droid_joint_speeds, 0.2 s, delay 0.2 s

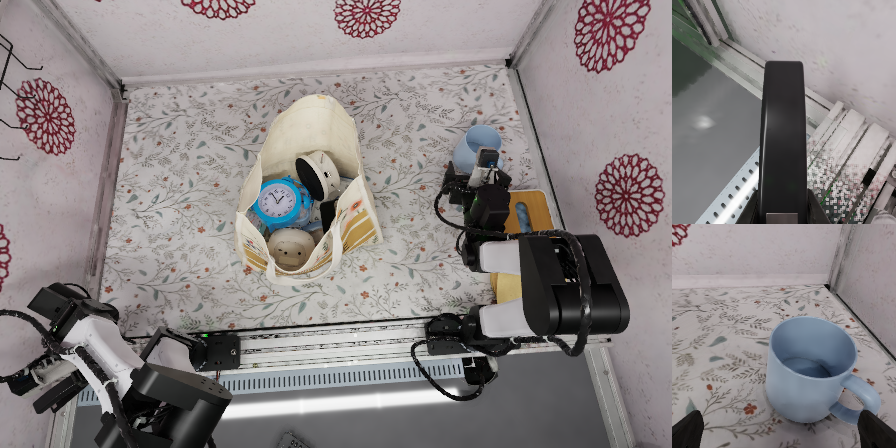R joints -3 91 15 57 8 1, 368 -349 102, 93 -20 -30, -19 -98 5, 94. L joints 58 50 23 -48 -45 -63, -24 494 91, -50 53 -68, 78 63 -8, 25. Camera -9 -17 845, 33 -1 -94, -7 -100 -1

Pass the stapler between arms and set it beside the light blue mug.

[0.00, 0.00, 0.00, 0.00, 0.00, 0.00, 0.00, 0.00, 0.03, 0.01, 0.03, 0.00, -0.01, 1.00]
